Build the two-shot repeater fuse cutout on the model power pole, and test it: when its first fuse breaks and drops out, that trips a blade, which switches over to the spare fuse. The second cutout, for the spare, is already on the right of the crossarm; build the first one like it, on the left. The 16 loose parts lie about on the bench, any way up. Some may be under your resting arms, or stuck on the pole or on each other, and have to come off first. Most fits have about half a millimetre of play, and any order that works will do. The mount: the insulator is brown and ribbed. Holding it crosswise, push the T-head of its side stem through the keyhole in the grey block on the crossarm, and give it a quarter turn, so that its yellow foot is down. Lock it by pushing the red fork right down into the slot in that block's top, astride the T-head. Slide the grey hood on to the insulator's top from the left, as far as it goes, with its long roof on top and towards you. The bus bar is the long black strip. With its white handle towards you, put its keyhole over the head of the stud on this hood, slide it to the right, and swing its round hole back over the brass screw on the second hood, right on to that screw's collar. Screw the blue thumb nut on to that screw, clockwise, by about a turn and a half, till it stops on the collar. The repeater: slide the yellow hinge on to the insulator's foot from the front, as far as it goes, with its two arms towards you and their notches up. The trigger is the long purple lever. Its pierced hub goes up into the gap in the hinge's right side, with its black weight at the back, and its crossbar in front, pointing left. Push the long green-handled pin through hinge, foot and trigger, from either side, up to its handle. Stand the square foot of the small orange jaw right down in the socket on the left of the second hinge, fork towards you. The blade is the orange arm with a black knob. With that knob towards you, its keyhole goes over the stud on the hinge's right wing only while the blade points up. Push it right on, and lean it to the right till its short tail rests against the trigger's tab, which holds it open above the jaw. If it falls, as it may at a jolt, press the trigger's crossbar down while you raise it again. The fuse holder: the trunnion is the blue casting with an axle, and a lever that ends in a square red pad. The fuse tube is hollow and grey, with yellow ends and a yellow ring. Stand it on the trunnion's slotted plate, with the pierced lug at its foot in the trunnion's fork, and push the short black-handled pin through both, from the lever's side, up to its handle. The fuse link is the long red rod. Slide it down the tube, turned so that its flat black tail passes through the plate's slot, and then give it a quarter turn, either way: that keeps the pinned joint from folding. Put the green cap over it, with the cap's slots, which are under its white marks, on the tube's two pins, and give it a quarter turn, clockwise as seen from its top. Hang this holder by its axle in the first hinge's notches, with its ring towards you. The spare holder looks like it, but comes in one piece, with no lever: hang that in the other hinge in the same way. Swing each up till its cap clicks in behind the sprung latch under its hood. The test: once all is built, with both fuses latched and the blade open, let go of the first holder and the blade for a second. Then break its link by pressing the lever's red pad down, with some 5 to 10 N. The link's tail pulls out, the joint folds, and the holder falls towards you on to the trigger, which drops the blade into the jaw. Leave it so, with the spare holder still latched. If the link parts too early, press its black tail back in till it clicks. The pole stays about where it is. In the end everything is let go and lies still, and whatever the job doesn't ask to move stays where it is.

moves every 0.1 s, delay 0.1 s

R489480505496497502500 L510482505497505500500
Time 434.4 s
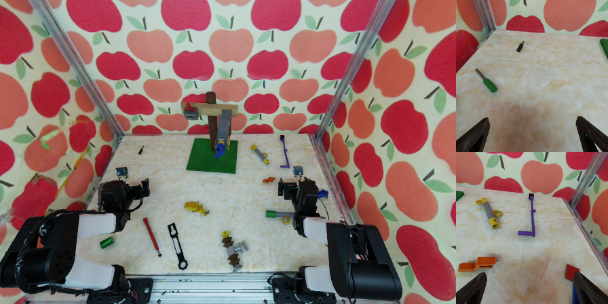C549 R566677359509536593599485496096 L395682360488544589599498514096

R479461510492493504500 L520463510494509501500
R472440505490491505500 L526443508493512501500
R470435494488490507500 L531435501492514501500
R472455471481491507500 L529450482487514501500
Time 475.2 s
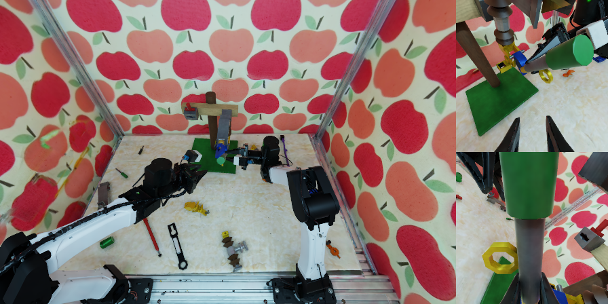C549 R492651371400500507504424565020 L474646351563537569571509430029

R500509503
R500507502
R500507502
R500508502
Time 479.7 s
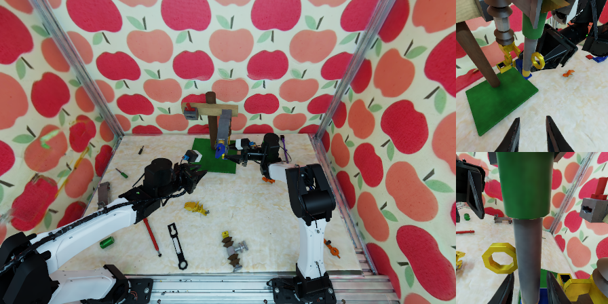C549 R492650374400498505506467594036 L474646351563537569571509430029

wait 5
R512500499
R523500498
R533501498
R536502495499500500500
R528503506497506498500
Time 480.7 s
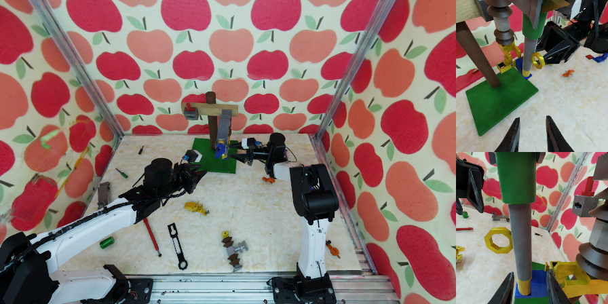C549 R502651376400498508509467594036 L474646351563537569571509430029

R520504518494512496500
R510502515495510497500
R511504522495513494500
R516507528494517492500
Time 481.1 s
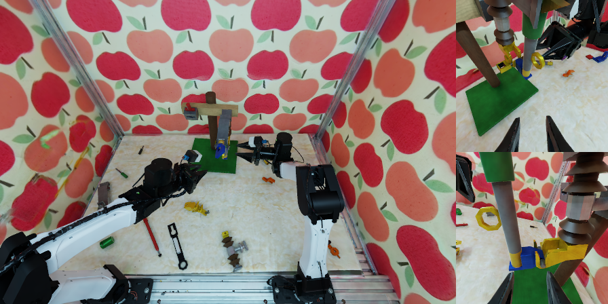C549 R506653381401501517516472595036 L474646351563537569571509430029

R523512532493520488500
R527516530491522486500
R529521524490520483500
R530523518489519482500
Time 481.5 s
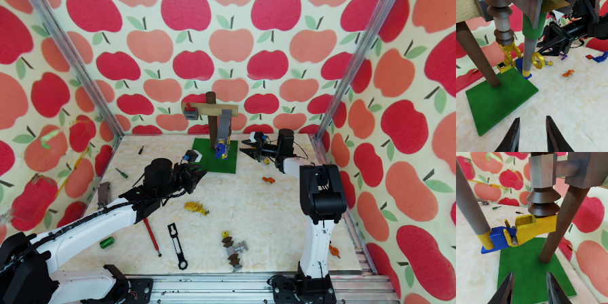C549 R514658391408515536532478592036 L474646351563537569571509430029

R532525511489516480500
R533526505488514478500
R534526498487512477500
R534525492487510476500
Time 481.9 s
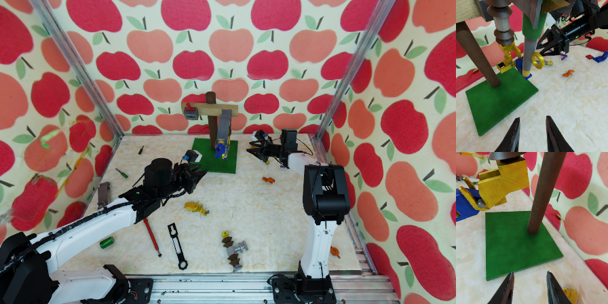C549 R523667395419536547543481588036 L474646351563537569571509430029

R534524483486507476500
R535522478485505475500
R535519472484502475500
R535516467484500476500
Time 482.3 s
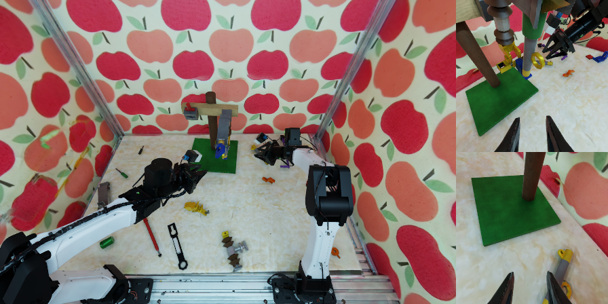C549 R534674392434560546546484587036 L474646351563537569571509430029

R534514461483497477500
R533512456482496477500
R523506465486496483500
R521502462486494485500
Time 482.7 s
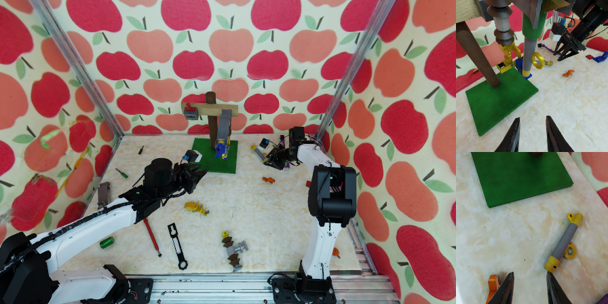C549 R542679384447577536543488589036 L474646351563537569571509430029

R522499459485493485500
R519497464488494488500
R518495464488493489500
R515495465488493490500
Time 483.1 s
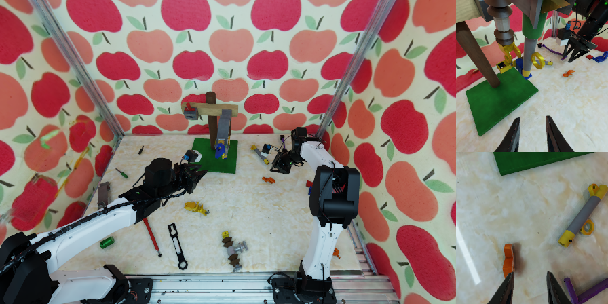C549 R549681376457587524538493592036 L474646351563537569571509430029

R514494467489493491500
R511494470490494492500
R505498477493495495500
R499500485496496497500
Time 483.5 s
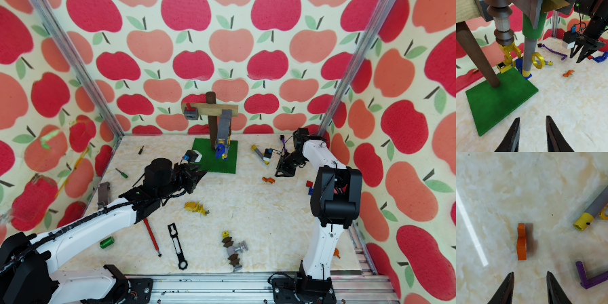C549 R553681370464592514534499594036 L474646351563537569571509430029

R496501490498497499500
R494503491498497500500
R493506491498497500500
R493508491498498500500
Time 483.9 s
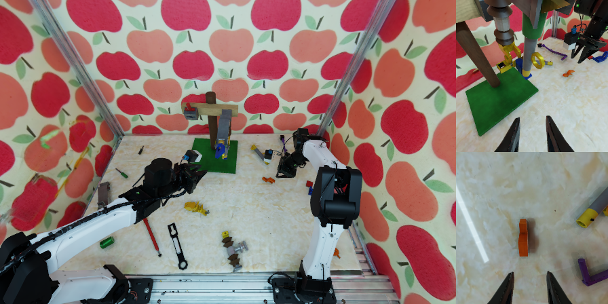C549 R554682370466593514533498594036 L474646351563537569571509430029

R491510491497498501500
R491508491497497501500
R492505491497497501500
R492505490497498501500
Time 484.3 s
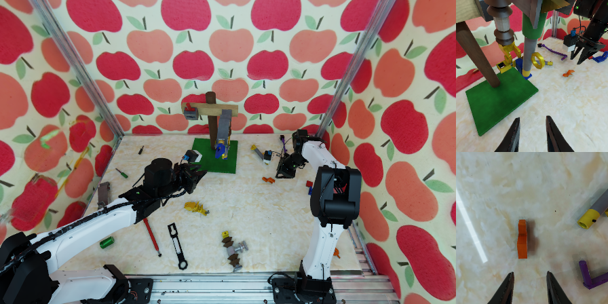C549 R553683370466593514533497594036 L474646351563537569571509430029

R493505489496498501500
R493505489496498501500
R493504489496498501500
R493504489496498501500
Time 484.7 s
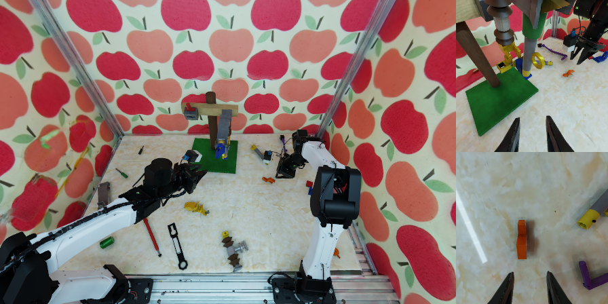C549 R553683370466593514533498595036 L474646351563537569571509430029

R493505489496498501500
R493504489496498501500
R493504490497498501500
R494503491497498501500
R495502492497498501500
R495501493498498501500
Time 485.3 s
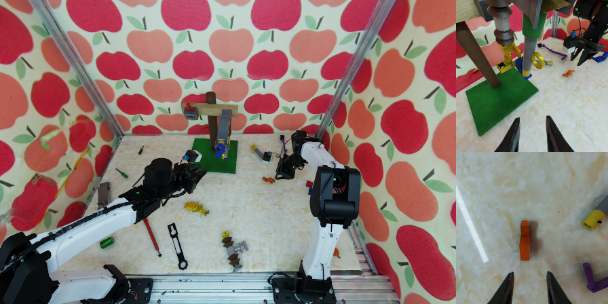C549 R553684369466593513532498595036 L474646351563537569571509430029

R495501493
R495501493497499501500
R495501493498498501500
R495501493498498501500
R495501493498498501500
R495501493
R495501493
R495501493
R496500494
R497499496
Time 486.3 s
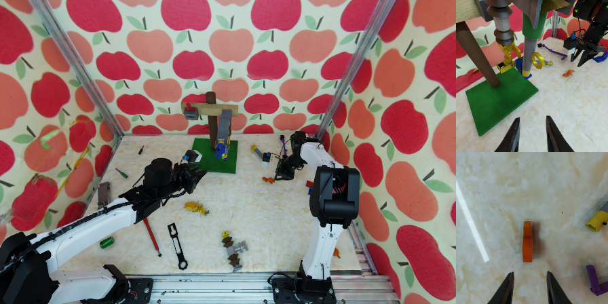C549 R552685368466593511531500595036 L474646351563537569571509430029

R498498497
R498497497
R499497497
R499497497
R498497498
R498497498
R498497498
R499497498
R499497498
R498497498
R496504499
R493511500
R491516501
R491517504
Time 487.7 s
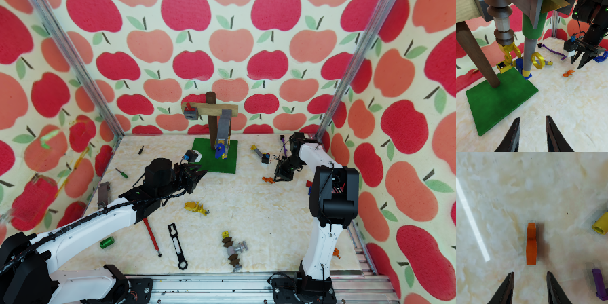C549 R551687367466593510530500595036 L474646351563537569571509430029

R493516505
R495516505
R496518503
R496519503498502501500
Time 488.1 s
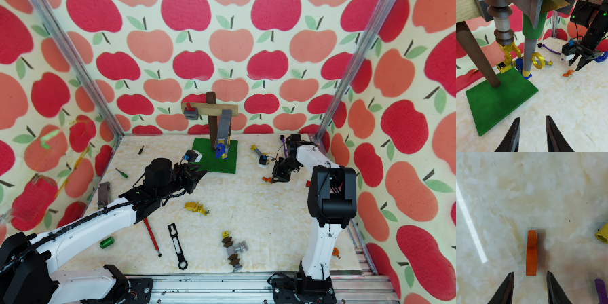C549 R549689368466593512529498596036 L474646351563537569571509430029

R496519502498502501500
R496519502498502501500
R496518501
R497515501
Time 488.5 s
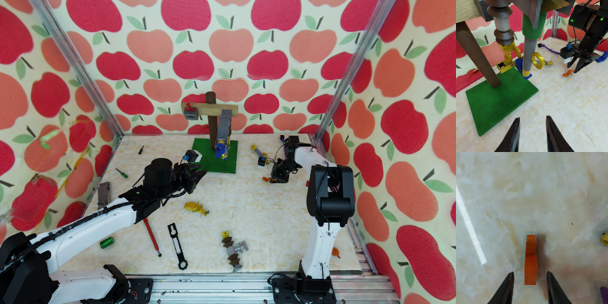C549 R548692369466593513530498595036 L474646351563537569571509430029

R498512501
R499510500
R499510500
R499510500498502501500
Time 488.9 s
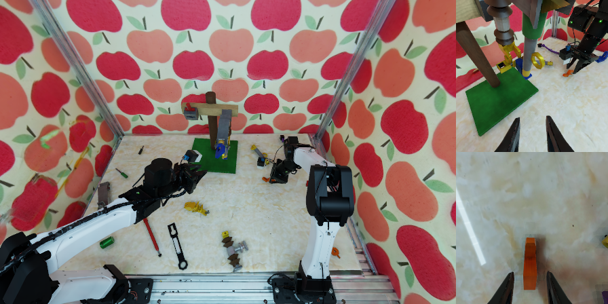C549 R548692369466593513530498595036 L474646351563537569571509430029

R499510499498502501500
R499510499497501501500
R499509499497501501500
R499508499
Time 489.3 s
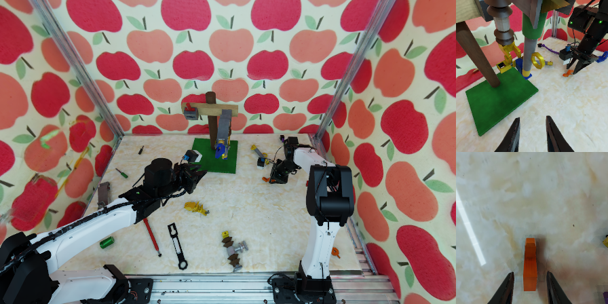C549 R548693369466593513530498595036 L474646351563537569571509430029

R499508500
R499508500
R499508500
R499508500
R499508500
R499506500
R499502501
R499499502
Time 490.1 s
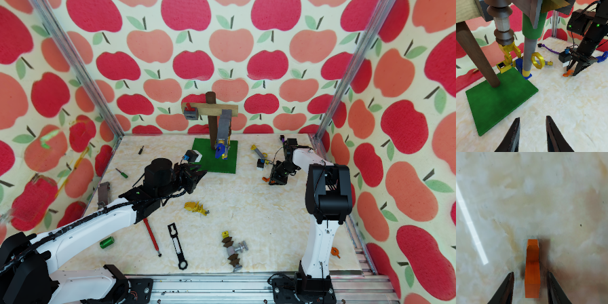C549 R548695368466593511530500595036 L474646351563537569571509430029

R499499502
R499499502
R499499502
R499499502
R499499502
R499499502
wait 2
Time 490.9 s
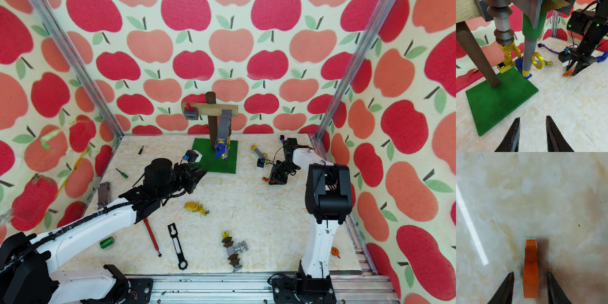C549 R548695369465593511531500595036 L474646351563537569571509430029

hold
hold
R500499500500500500463
R500499500500500500463
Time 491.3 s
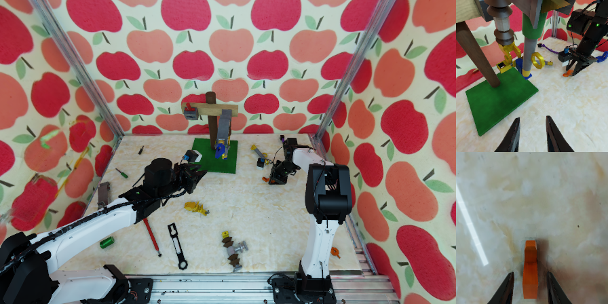C549 R547695369465593511531500595016 L474646351563537569571509430029

R500500499500500500484
R501501499500500500487
R501501499500500499487
R501501499500500499487
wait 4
R501492499 L485498505500495500500
R501484499 L471495509499491499500
R501476499 L458493513499487499500
